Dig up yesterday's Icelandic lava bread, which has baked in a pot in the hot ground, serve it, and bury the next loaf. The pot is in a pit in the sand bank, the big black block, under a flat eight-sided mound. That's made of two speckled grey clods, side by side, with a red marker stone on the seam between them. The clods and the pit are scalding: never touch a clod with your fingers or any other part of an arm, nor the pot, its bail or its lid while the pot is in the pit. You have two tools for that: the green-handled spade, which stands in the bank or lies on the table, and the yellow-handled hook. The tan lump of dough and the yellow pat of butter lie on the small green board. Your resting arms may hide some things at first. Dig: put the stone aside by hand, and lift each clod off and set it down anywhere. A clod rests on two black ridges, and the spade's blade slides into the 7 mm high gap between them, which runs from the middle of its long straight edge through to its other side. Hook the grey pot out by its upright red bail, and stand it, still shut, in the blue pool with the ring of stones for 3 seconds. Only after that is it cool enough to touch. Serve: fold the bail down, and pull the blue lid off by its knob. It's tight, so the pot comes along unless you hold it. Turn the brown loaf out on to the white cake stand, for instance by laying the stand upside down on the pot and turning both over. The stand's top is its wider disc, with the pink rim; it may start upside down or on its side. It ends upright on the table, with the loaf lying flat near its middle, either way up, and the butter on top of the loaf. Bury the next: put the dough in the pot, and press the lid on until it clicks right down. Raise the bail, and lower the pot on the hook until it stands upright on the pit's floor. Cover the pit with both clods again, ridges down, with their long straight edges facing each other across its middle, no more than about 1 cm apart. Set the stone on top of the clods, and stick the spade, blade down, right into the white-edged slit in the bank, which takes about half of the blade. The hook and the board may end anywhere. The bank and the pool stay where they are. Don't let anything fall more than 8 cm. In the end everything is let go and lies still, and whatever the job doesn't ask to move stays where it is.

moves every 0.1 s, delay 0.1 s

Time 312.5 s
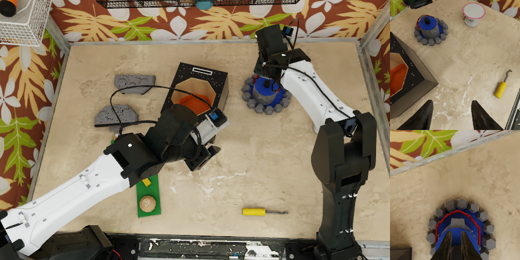C566 R550691390521578559592505460013 L498669316560571537552501414052

R500493500 L500497501
R500498500
R500502500
R500503500
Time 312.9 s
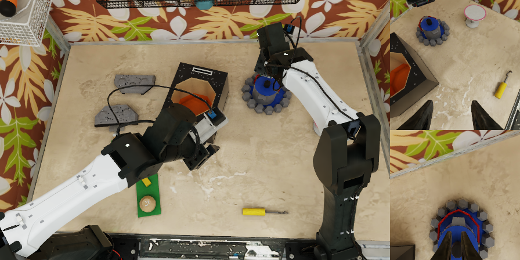C566 R550688390520578560592506461013 L497668317560571538553501415052

R500503500
R500503500
R500503500
R501503500
R501503500
R500503500
R500502501
hold
R503493501505505502500
R504484501510509503500
R504477496515513506505
R504464494522515509505
R499455491533521516507
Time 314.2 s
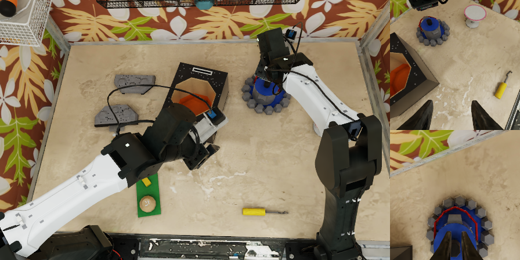C566 R551690386522576561589510455017 L497668317560571538553501415052

R496451490543526522500
R493460488546528526506
R491469488547528528500
R491477487545526531505
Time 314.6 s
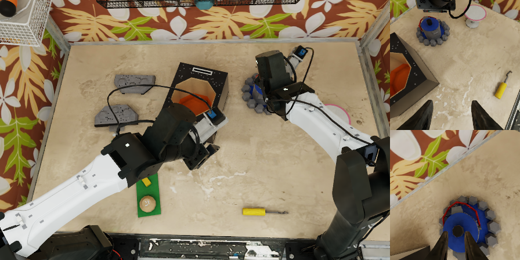C566 R548685377526557578575540446024 L497668317560571538553501415052

R491481485544525533500
R491482483544524536505
R491481481544523538500
R491484480543521540506
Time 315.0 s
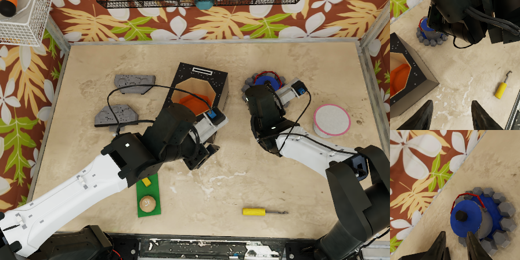C566 R544690370529540587554568451028 L497668317560571538553501415052

R492489479541520542500
R492501480538518544500
R492509479536516545500
R493514486530511538500
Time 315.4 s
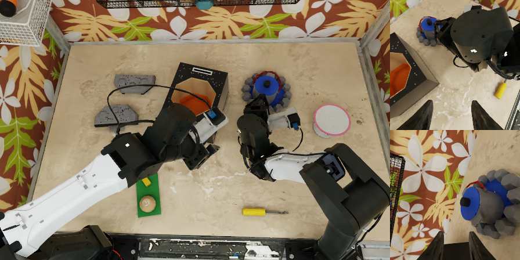C566 R538692363532520593520594473033 L497668317560571538553501415052

R494516493524507530500
R501519506515505519500
R507524514508504510500
R506514514505503506500
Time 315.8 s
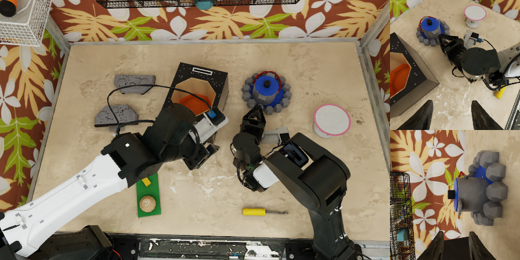C566 R535703362534511594497599489033 L497668317560571538553501415052

R505505510504502505500
R502498505503501504500
R499498504503500504500
R499499504502500503500
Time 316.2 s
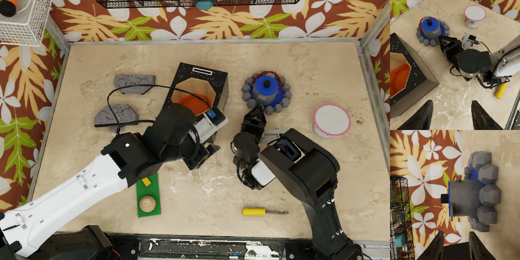C566 R536705363535510593495599491033 L498668317560571538553501415052

R500499504502500503500
R500500503
R501502502
R501503501
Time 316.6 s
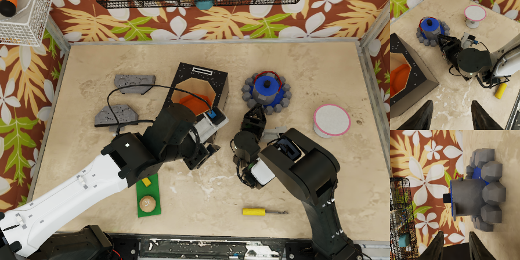C566 R536704364535509593492599493033 L498668317560571538553501415052

R500503500
hold
hold
hold
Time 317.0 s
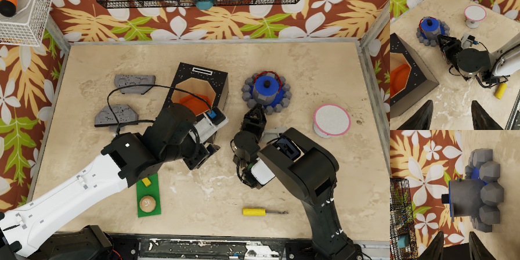C566 R536704364535509593492599493033 L498668317560571538553501415052

R504500507500502497500
R508500515500504495500
R510500519500505495500
R511499518500505495500
R509500516501504497500
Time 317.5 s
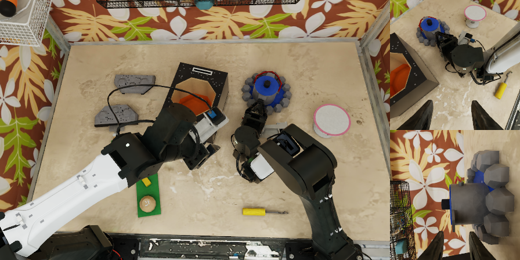C566 R539704370539507592493600495033 L498668317560571538553501415052

R508501515501504498500
R505502509
R503500504
hold
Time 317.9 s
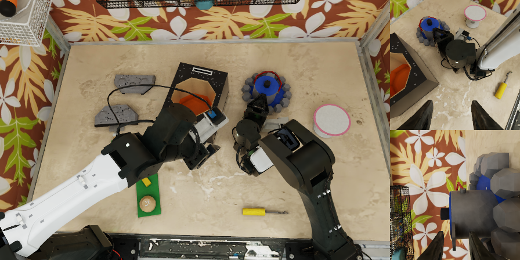C566 R541704374542506591493600497033 L498668317560571538553501415052

hold
hold
R501500499499500498467
R501500499499500499467
R501500499499500499486
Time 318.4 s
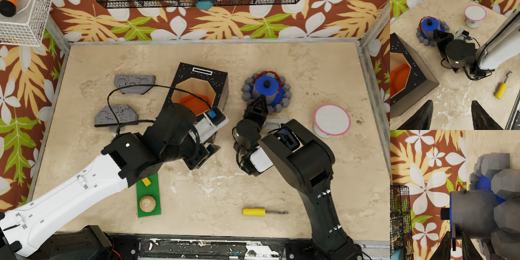C566 R541703374543504590493600499004 L498668317560571538553501415052

R500505498497500498500
R500505498497500499500
R500505498
R500505499
R500505499
R502494501499500497497
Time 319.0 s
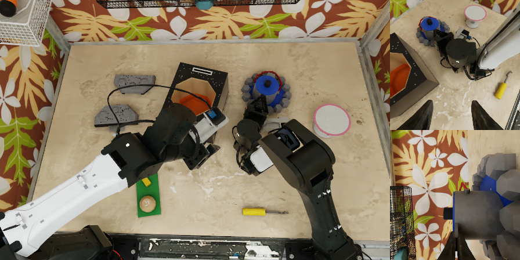C566 R541703374543504590494600499004 L498668317560571538553501415052

R506485503499501494497
R506470503501501493497
R506456503504502494497
R504443502508502497497
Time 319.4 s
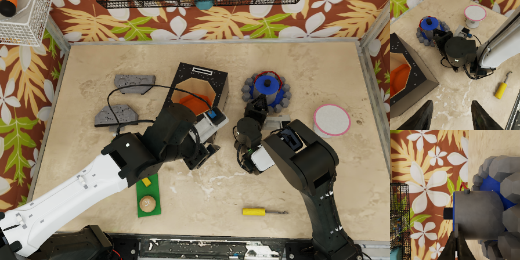C566 R542702374542507590501600492004 L498668317560571538553501415052

R500431503513501501497
R501433496516501506497
R503441488516501509497
R499457467513498511497
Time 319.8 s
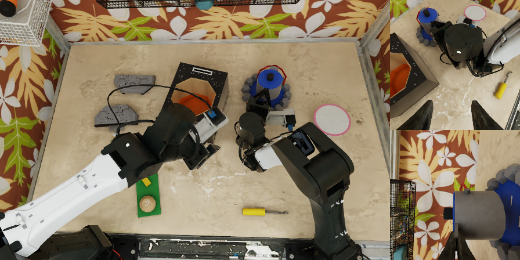C566 R543692373542504590504600493004 L498668317560571538553501415052

R494467451511496512497
R484467439510496512497
R478464437510497512497
R477463449512497514497
